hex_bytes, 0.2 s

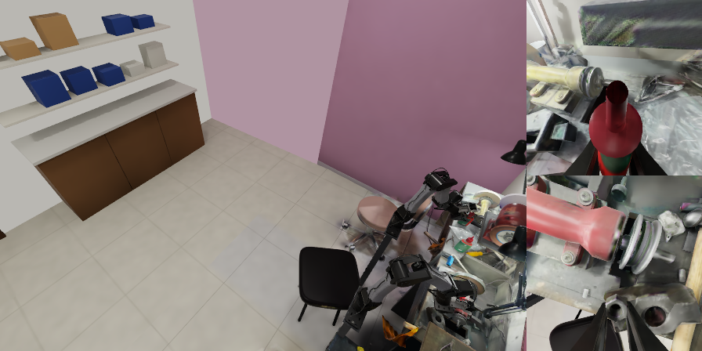R 853 1286 439, 32 94 -12, -35 0 -94, 23. L 1287 1285 972, 83 45 -33, -41 10 -90, 29. Camera 1348, 0 68 73, 100 0 0

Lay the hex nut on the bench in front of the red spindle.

7FA801802800800800DD7809800801800800800C1E
